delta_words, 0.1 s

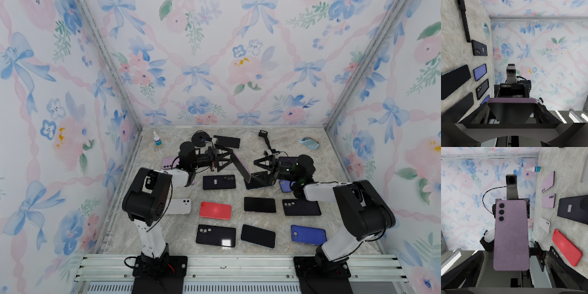R 139 683 433, -99 0 15, 0 100 -1, 91. L 39 676 494, 98 0 18, 0 -100 0, 68. Camera 885, 0 78 63, 100 0 0

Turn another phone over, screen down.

R left 15 up 6 near 6 tipaway 1 cw 2 open 1 L right 0 tipaway 0 close 41
